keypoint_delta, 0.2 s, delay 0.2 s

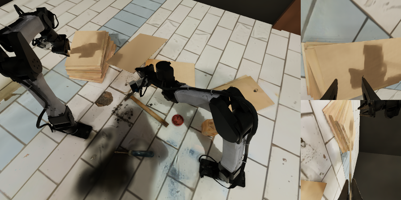R -56 554 464, -74 24 63, -18 -97 16, 4. L -468 592 623, -2 96 29, -3 -29 96, 36. Camera 721, 1 88 47, 100 -2 0

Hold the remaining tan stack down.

R472500490615512567619521571 L519456457558482521488496538
